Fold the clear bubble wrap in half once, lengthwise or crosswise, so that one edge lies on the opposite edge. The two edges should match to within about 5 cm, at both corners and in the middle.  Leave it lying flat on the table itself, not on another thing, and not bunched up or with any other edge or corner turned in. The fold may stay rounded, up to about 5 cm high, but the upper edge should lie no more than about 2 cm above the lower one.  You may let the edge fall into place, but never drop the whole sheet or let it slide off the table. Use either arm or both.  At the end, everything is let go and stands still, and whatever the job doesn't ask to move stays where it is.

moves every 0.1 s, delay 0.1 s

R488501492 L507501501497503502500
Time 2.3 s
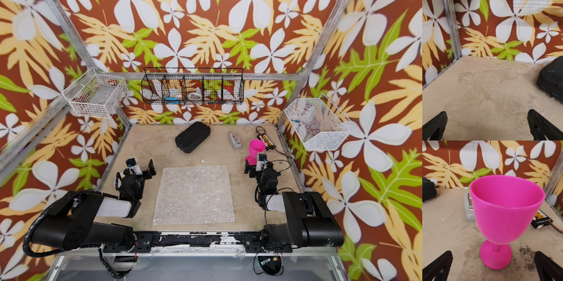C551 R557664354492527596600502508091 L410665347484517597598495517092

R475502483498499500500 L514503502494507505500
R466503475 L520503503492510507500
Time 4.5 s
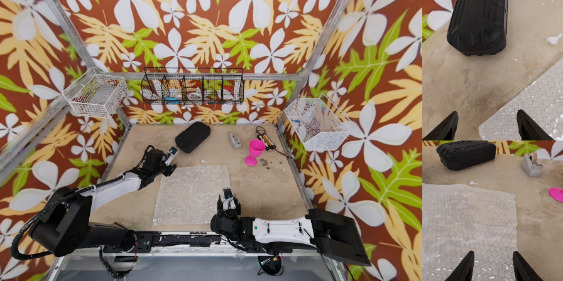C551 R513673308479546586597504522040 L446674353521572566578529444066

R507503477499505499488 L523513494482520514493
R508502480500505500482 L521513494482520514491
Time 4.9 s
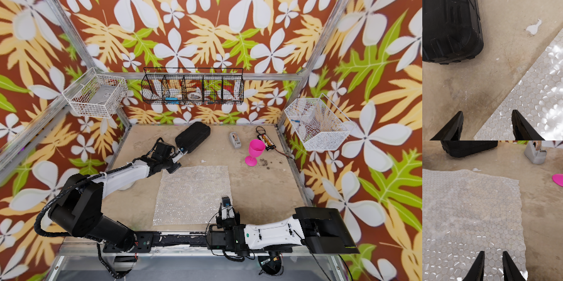C551 R512676300479551584598504521016 L453676355521584550562528427054

R507500484500503500492 L516513490482520514493
R508501486500502499493 L513513490481520513500
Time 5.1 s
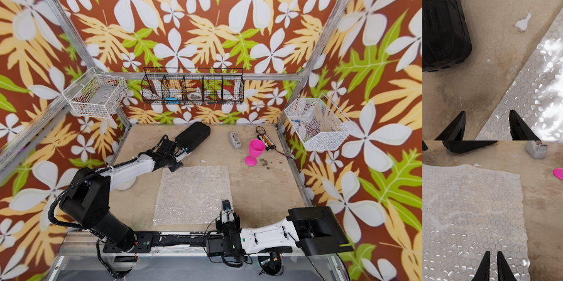C551 R511677296479552583598506521004 L456678355519589542553526420049

R508502487499501499500 L512512490481521513500
R507501492 L506510488485515510500
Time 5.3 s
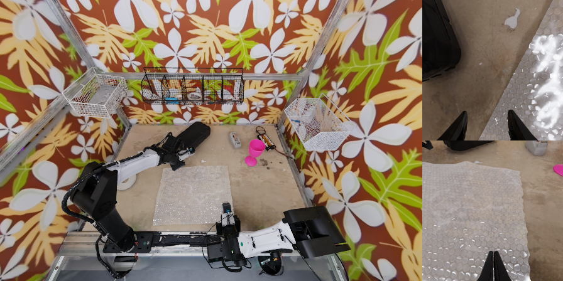C551 R512678294479553582598506521000 L459679356517593533544523413047

R507501493499501498500 L505510486485515510500
R506502494499501498500 L504509485485515510500
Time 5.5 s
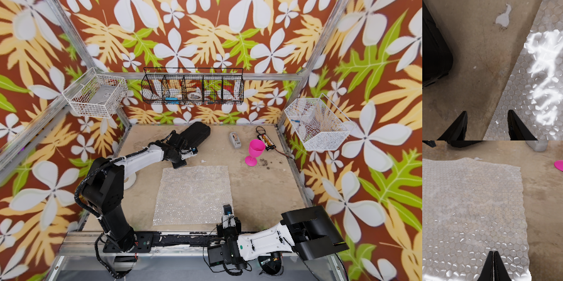C551 R512679292479554582598508521000 L460681356514595526537519409047

R505501494 L505507490487513508500
R504501495499500497500 L504508490486514509500
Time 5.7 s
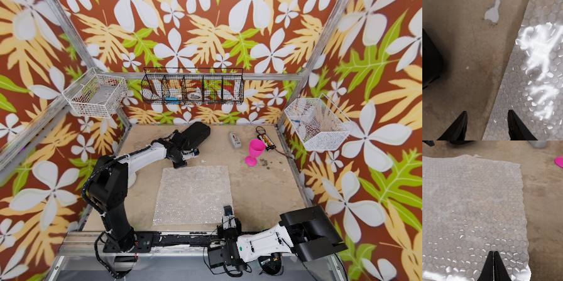C551 R513679291479555581598508520000 L461682356511597520531516406047

R504502495499499497500 L502508488485515510500
R504501496499499497500 L503507489486514509500
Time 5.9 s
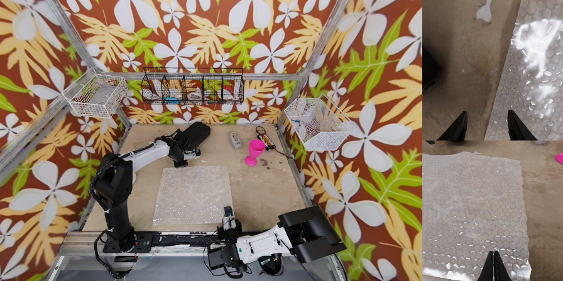C551 R513680290479556580598509520000 L461683356508599515525512404047

R504503497499499497500 L500509487484515510500
R505505498498498497500 L498509485482516512500
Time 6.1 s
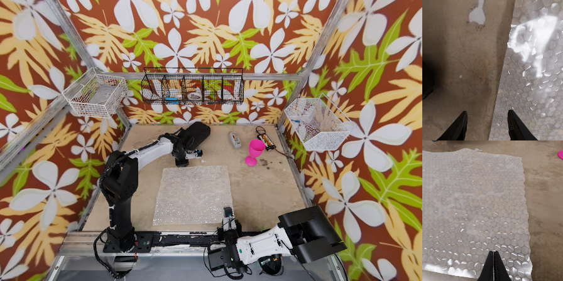C551 R513681290478557579597509521000 L463683356505599510518508402047

R505503499499498497500 L497507487485513509500
R506502500501499497500 L495505485489509507500
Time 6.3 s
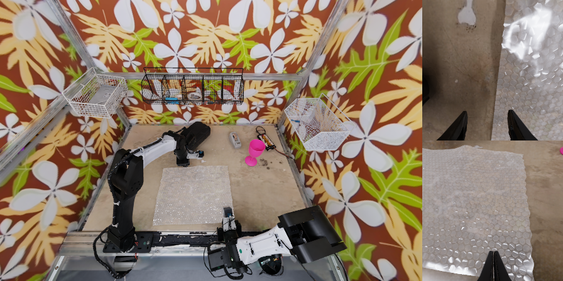C551 R512682289478559578597510521000 L464685357502600504511504401047

R505499501502499497500 L493502483492505505500
R505498502502499497500 L495500488494503504500
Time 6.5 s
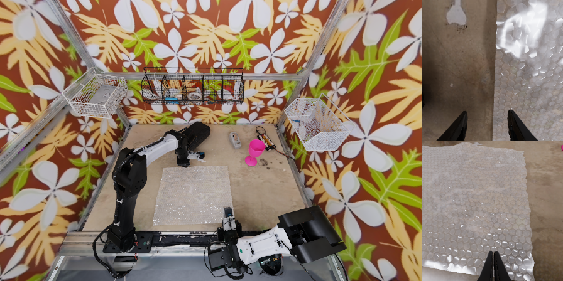C551 R513682289477559577597510521000 L463686356500600500508500400047

R505498502502499496500 L497500491496502503500
R506498502502499496500 L497500492496502502500
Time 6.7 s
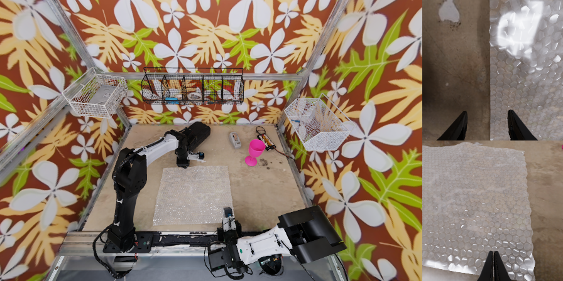C551 R512682289477559577597510521000 L463685355499600498507498400047

R506498502502499496500 L498500494497502502500
R505498502502499497500 L498500497
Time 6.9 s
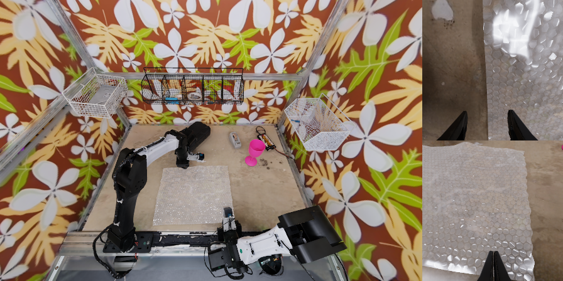C551 R513682289478559577597510521000 L463685354498600497506497400047

R504498501502499498500
R502498501
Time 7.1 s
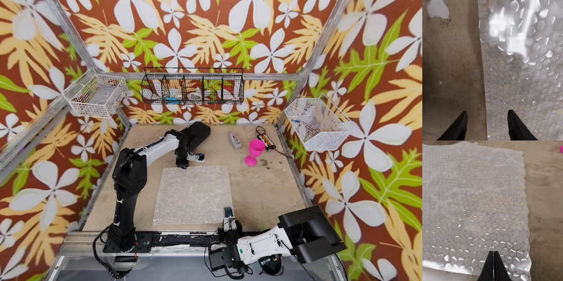C551 R513682289478559577597508521000 L462685354497600496505496400047

R501498501
R500498501
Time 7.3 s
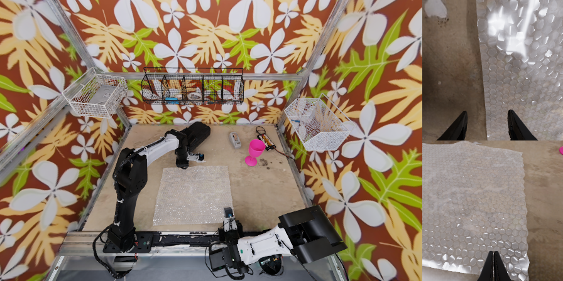C551 R514682289478560577597507522000 L462685353497600495505495400047

R499498501
R499498501
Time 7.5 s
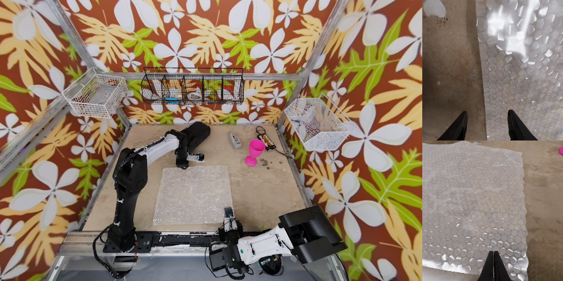C551 R514682289479559578597507522000 L462685353497600495505495400047

R499499501
hold
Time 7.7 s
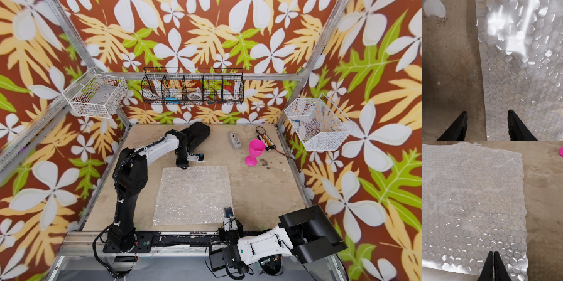C551 R514682289478559578597507522000 L462685353497600495505495400047

hold
hold
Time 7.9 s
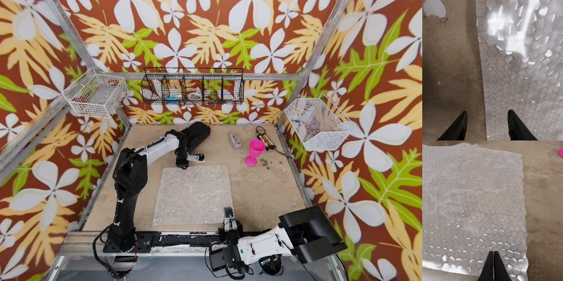C551 R514682289478559578597507522000 L462685353497600495505495400047

hold
L501503499
L501506498501499499500
L501506497
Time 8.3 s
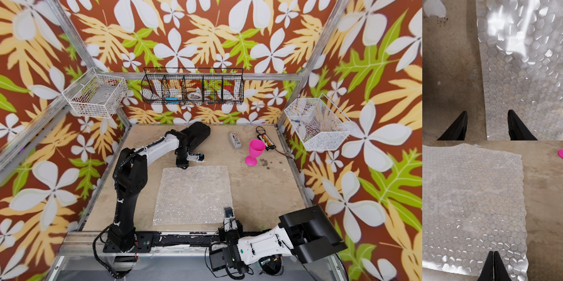C551 R514682289478558578597507522000 L462685354497600495505496400047

L500508496
L500507497
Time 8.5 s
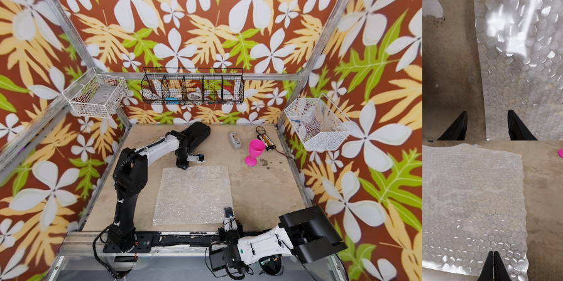C551 R514682289478558578597507522000 L462687353497600495505496400047

L500506497
L500507497
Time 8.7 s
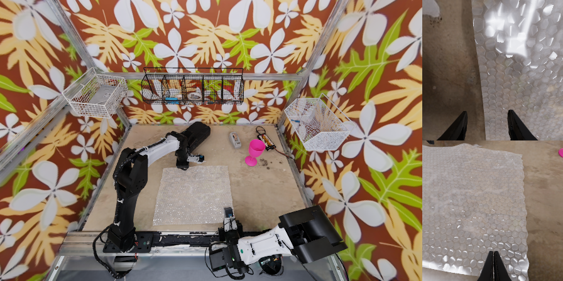C551 R514682289478558578597507522000 L462688353497600496504496400047

L500508497
L501507498
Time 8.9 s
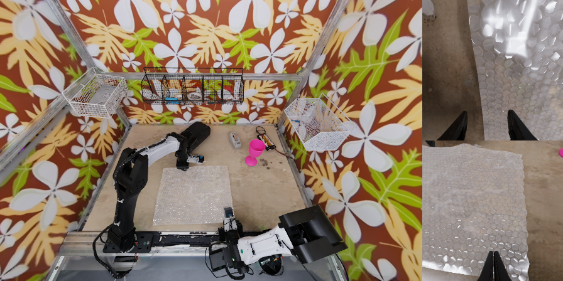C551 R514682289478558578597507522000 L462689353497600496504496400047

L501508498
L501509498
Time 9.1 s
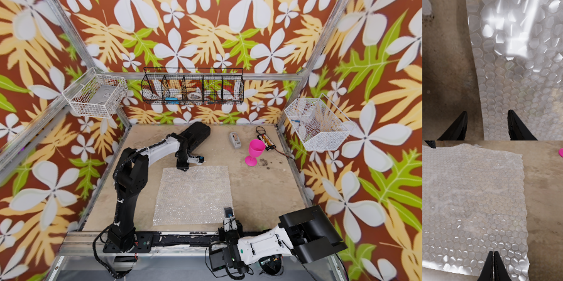C551 R514682289478558578597507522000 L462690353497600496504496400047

L500510498
L499512497
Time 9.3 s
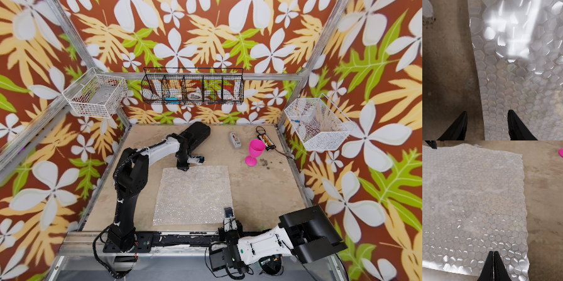C551 R514682289478558578597507522000 L463691353497600497504497400047

L499513497
L499513496
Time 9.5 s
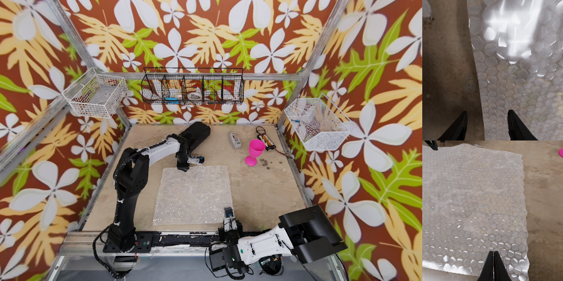C551 R514682289478558578597507522000 L463692353498600497504497400047

L499513497
L499513497
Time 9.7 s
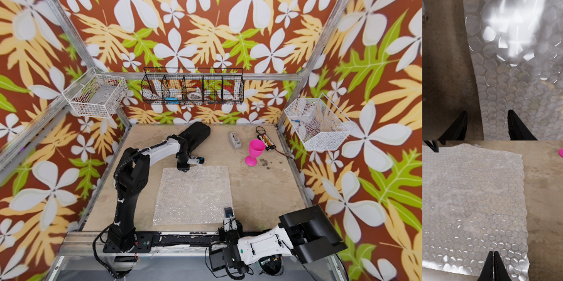C551 R514682289478558578597507522000 L463693353497600497504497400047

L499514496
L498516496
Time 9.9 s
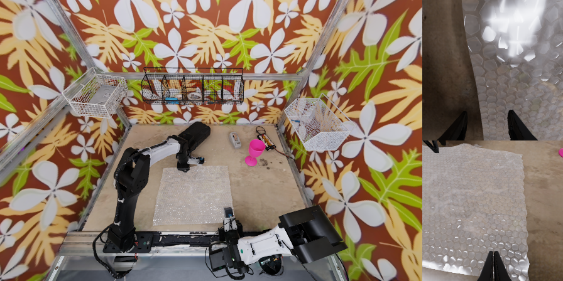C551 R514682289478558578597507522000 L463693353498600497504497400047

L500500500500500500500
hold
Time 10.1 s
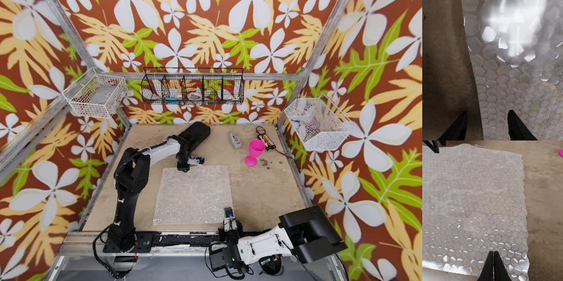C551 R514682289478558578597507522000 L463693353498600497504497400047

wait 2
L501503501500500500478
L500505501500500500478
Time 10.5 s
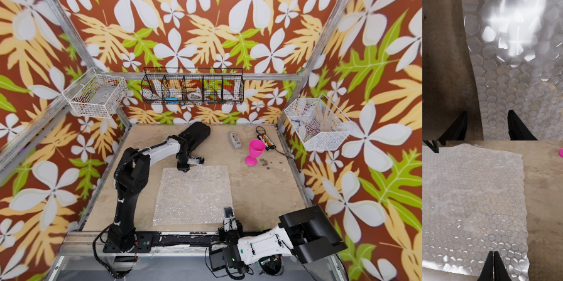C551 R514682289478558578597507522000 L462693353497600496504496400042

L500505502501499500463
L500505502501499500474
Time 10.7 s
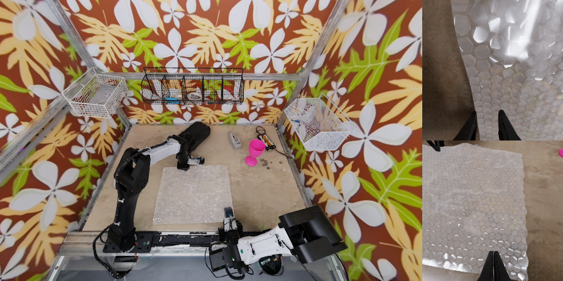C551 R514682289478558578597507522000 L463693353497600497504497400017

L499506498499499499491
L499505497498500500492
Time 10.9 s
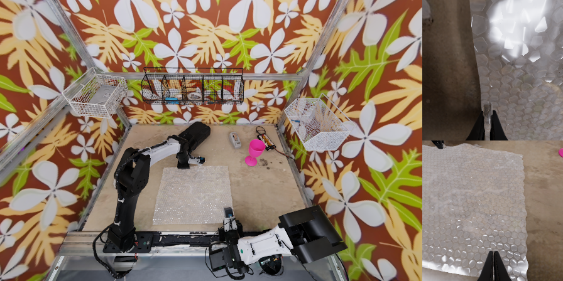C551 R514682289478558578597507522000 L463693354497600499504499400008

L498505496498500500492
L499505496498500500492
L499505496
L499505496
L499505496
L499504496
L499504496
L499504496
L499504496
L499504496
R500505499 L499493494496499501492
R500510498 L500481493494499501492
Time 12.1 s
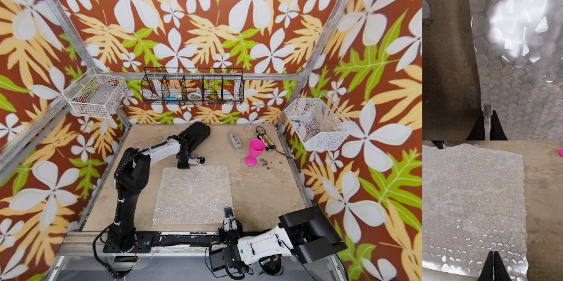C551 R514682289478558578597507522000 L463693354497600499504499400008

R500515497 L500467489495499501492
R498516495 L500455485497499500492
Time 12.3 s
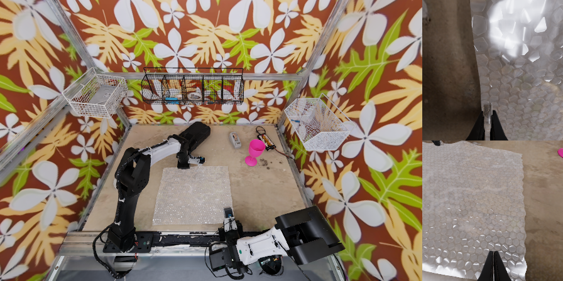C551 R514684289480559578597504522000 L463692353497600496504496400008

R496514495499500503500 L500453484
R495513496498501504500 L502445481
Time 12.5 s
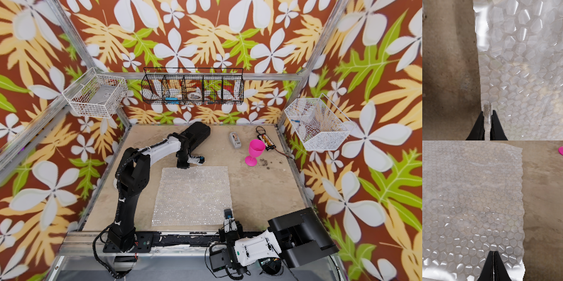C551 R515687289480558579597502523000 L462690351495600492504493400008

R495512496498501504500 L505437480503499497492
R496511497498501504500 L505440481503499497492
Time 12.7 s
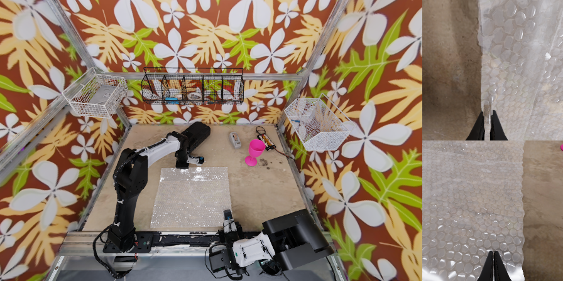C551 R514688289480558579597502523000 L462685349494599491504491400008

R497509496497501504500 L504441477503499497492
R497508495496501504500 L503445473502498498492
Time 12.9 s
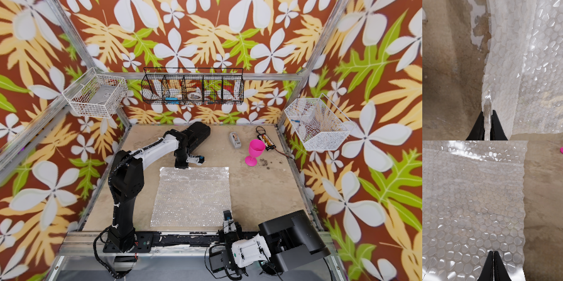C551 R514689289480556580597502523000 L463678346495600492503492400008

R498508495495501504500 L502449473502498498492
R498508495494501503500 L502451469502498498492
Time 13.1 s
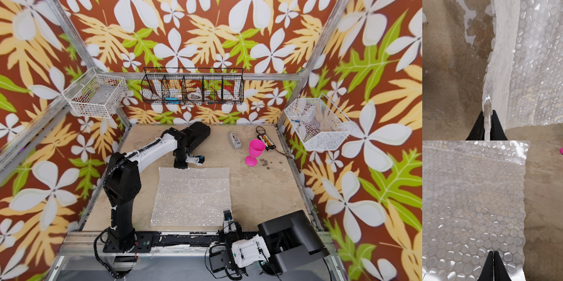C551 R514689289479556581597502523000 L463673342494600492503492400008

R498508494494501503500 L502452466503498497492
R498508494494502503500 L501457467503497497492
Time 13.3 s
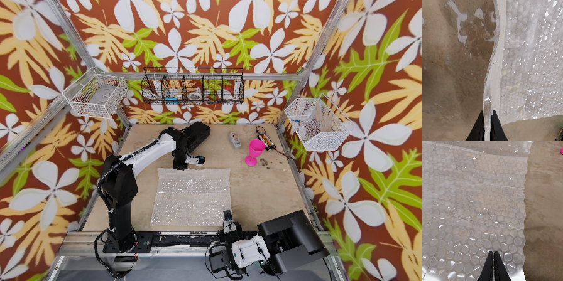C551 R514689289479555581597503523000 L464668338494600492503492400008

R498508494494502503500 L500462462504497497492
R498508494494501502500 L500467459505497498492
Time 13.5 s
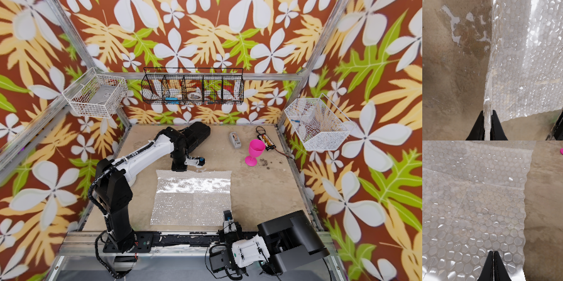C551 R514689289479555581597503523000 L464663333495600493503493400008

R498508494494501502500 L500472461505497498492
R498508494494501502500 L501476461508497498492
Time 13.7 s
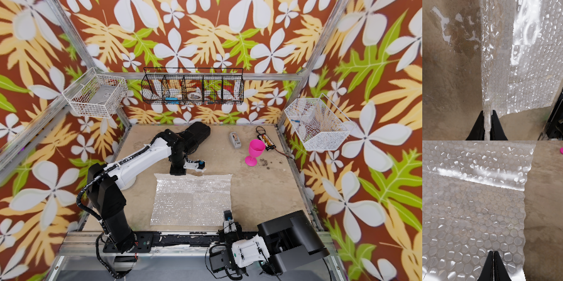C551 R514689289479555581597504523000 L465660326495600493502494400008

R498508494494501502500 L500481461511497498492
R498508494494501502500 L500485465512497498492
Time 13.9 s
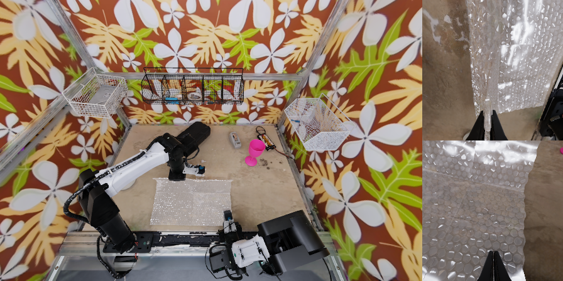C551 R514689289479555581597504523000 L465658319494600495502495400008

R498508494494501502500 L502489468515496497492
R498508494494501502500 L503494470517495496492
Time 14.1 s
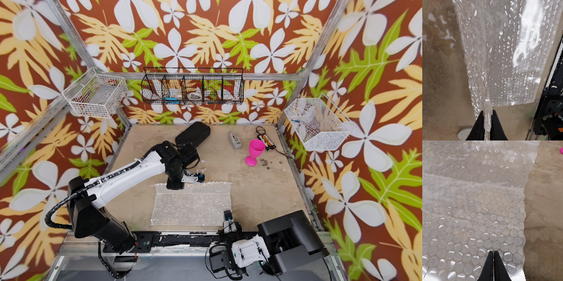C551 R514689289479555581597504523000 L464658311493600498501498400008

R498508494494501501500 L503497474517495496492
R499504492495500500500 L504501475519495495492
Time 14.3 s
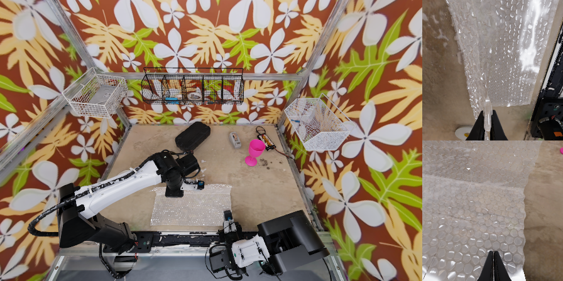C551 R514689289479555581597504523000 L464659304492600504500504400008

R499500490495498500500 L505505477520494495492
R498498489495497500500 L505507480519494495492
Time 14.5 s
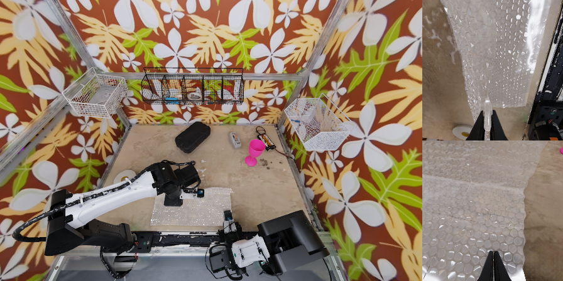C551 R514689289479555581597504523000 L464661298491599510499510401008

R500488483495495498500 L506510482520494494492
R502478479496493496500 L506512485522493493492
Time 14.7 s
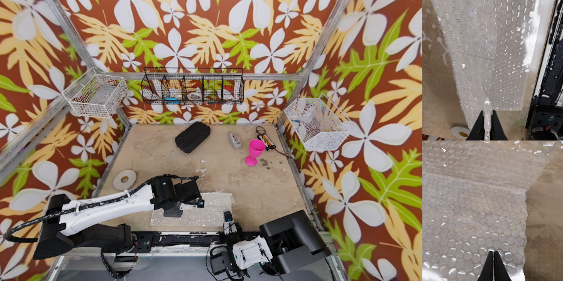C551 R514688287477556579597504526000 L465665292490598516497516401008

R502473480498492495500 L505510488521493492492
R507469481500493493500 L507513489521493492492
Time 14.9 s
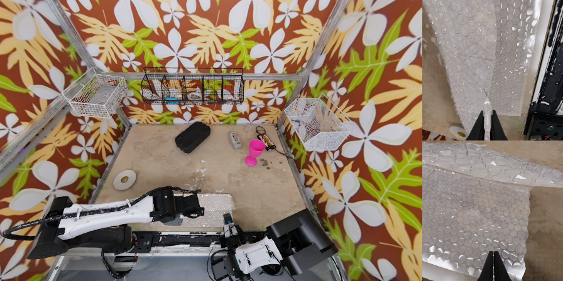C551 R513685283473559576595504531000 L464670287489597524496524403008

R512470483502494492500 L508514493520493491492
R514470483503494492500 L508514495519493491492
